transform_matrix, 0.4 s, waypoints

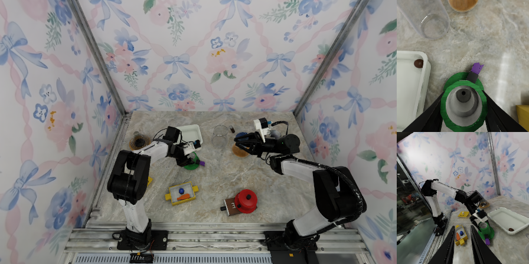R 308 -82 284, 5 99 10, 94 -1 -35, 28. L 368 119 57, 22 -58 -79, -96 -28 -6, 58. Camera -120 83 879, 63 0 -78, 0 -100 1
right matrix: 0.342 0.938 0.052 0.308 -0.116 -0.012 0.993 -0.082 0.933 -0.345 0.105 0.284; gripper: 0.028
left matrix: 0.183 -0.959 0.216 0.368 -0.768 -0.277 -0.577 0.119 0.614 -0.060 -0.787 0.057; gripper: 0.058

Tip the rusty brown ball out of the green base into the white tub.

right matrix: 0.342 0.938 0.052 0.308 -0.116 -0.012 0.993 -0.082 0.933 -0.345 0.105 0.283; gripper: 0.027
left matrix: 0.193 -0.966 0.171 0.362 -0.742 -0.258 -0.619 0.111 0.642 -0.007 -0.767 0.054; gripper: 0.018
